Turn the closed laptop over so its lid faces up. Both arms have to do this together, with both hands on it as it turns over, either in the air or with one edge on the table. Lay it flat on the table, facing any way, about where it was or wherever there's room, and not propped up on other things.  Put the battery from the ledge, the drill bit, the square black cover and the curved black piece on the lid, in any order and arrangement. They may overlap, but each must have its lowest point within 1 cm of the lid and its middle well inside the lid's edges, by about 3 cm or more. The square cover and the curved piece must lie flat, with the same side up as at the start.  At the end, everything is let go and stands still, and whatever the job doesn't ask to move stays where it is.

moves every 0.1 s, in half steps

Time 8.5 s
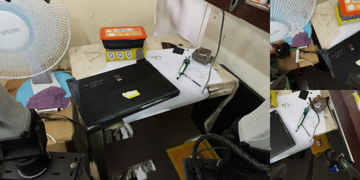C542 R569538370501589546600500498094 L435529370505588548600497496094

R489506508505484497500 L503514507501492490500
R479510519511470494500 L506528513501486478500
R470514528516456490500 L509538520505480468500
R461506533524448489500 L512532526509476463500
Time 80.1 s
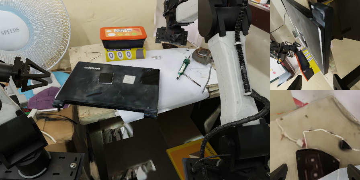C542 R543604457514572568598499482091 L427595359585544529450585518047

R498552484487502504500
R498548486489502505500
R498548486489502505500
R498548486489502505500
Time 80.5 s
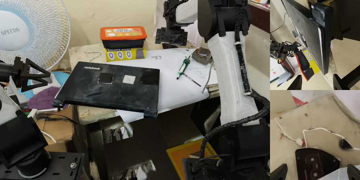C542 R543605457513573567598499481091 L427595359585544529450585518047

R498544486490502503500
R500532488492502503500
R501516490
R501516490
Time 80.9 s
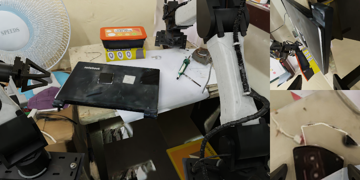C542 R543608456513574566598501480091 L427595359585544529450585518047

R501514490
R501514490
R503514490
R501514492
R501514492
R501512492
R501512492
R501512492
R501512492
R501512492
R501512492
R501512492
R501512492
R501512492496500499495
R501512492496500499495
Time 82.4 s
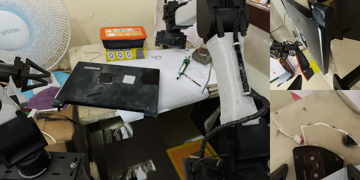C542 R543608456513574566598501480088 L427595359585544529450585518047

R501512492496500499495
R501512492494500499495
R501510492496498499495
R501510494496498499495
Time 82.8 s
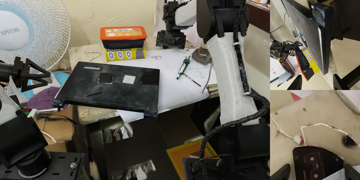C542 R543608456513573567598501480081 L427595359585544529450585518047

R501510492496498499495
R501510492496500499495
R499510492494500499495
R499510492494500499495
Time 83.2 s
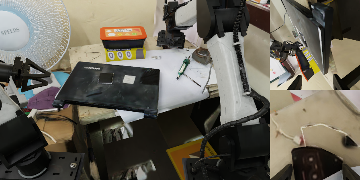C542 R543608457513573567598501480075 L427595359585544529450585518047

R499510492494500499495
R499510492494498499495
R499510492494498499495
R499510492494500499495
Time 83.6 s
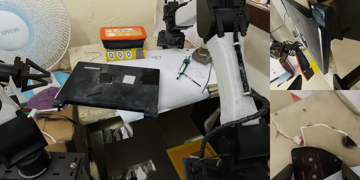C542 R543608457513573567598501480073 L427595359585544529450585518047

R499508492494500499508
R499504492
R501502492496500497500
R501498492498498498500
R499494492
R499492492
R499486492
R501480492
R501472492496500499500
R499464492
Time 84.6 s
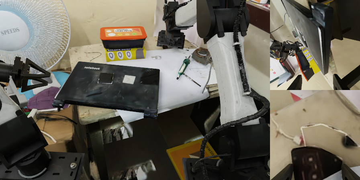C542 R544608456513573567598501480073 L427595359585544529450585518047

R499458492
R499450494
R501452496
R500450498
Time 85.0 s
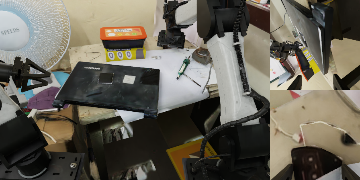C542 R544608455513575565598500480073 L427595359585544529450585518047

R500452500
R500452502
R498452502
R500452502
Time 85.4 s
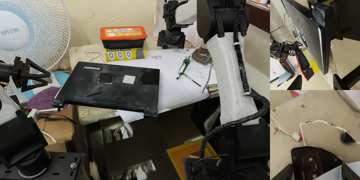C542 R544608455513576563598500480073 L427595359585544529450585518047

R499452504
R499454510506498499500
R497454518510498499500
R497456522514498502500
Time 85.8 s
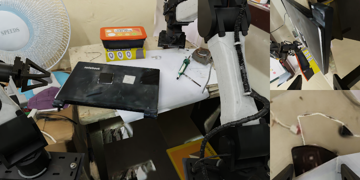C542 R544609452514580559598498480071 L427595359585544529450585518047

R494458525516500502508
R496458526516500502500
R496460526516500502500
R500500500500500500508
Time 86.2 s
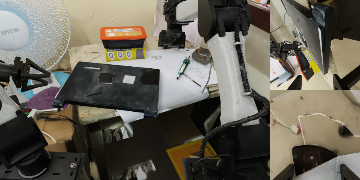C542 R544608452513580559598498481070 L427595359585544529450585518047

R500500500
hold
R500502500500500500508
hold
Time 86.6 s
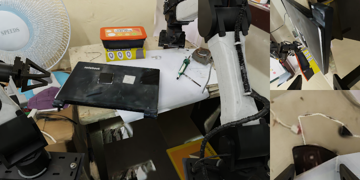C542 R544608452513580559598497481067 L427595359585544529450585518047

hold
R500502502500500500508
hold
hold
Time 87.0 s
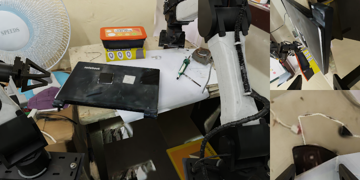C542 R544608452513580559598497481066 L427595359585544529450585518047

R500502502500500500508
hold
hold
R500504500500500500508
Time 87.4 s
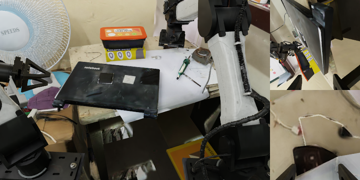C542 R544608452513579559598498481064 L427595359585544529450585518047

R500506498
R500506498
R500506498500500500508
R500506498
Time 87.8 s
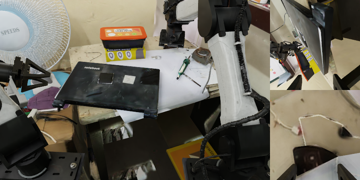C542 R544607452513579559598498481062 L427595359585544529450585518047

R500506498
R500506498500500500508
R500506498
R500504498
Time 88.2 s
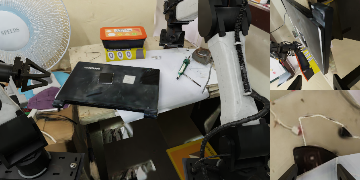C542 R544608452513579559598498481060 L427595359585544529450585518047

R500506498500500500508
R500504498
hold
R500500500500500500508
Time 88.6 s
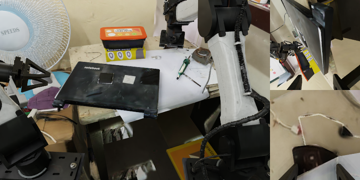C542 R544608452513579559598498481058 L427595359585544529450585518047

hold
hold
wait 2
R500490502508500499500
R499480506516500498500
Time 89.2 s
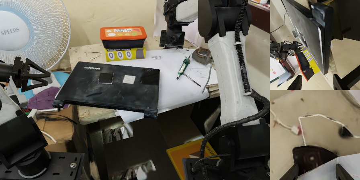C542 R544608452513578561598498481057 L427595359585544529450585518047

R498474502520500499514
R498468502521500497507
R499466506519500497521
R500464512519500497516
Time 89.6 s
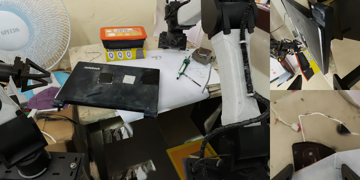C542 R544607450513575565598499482078 L427595359585544529450585518047

R502464516523502497513
R502464516527502496500
R502472512527502496500
R503474510525502495500
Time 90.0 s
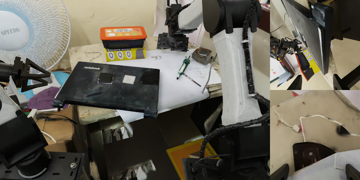C542 R544607450512570570598501483086 L427595359585544529450585518047

R501476508525502495500
R501474508525502495500
R501478504523502495500
R501478506519504495500
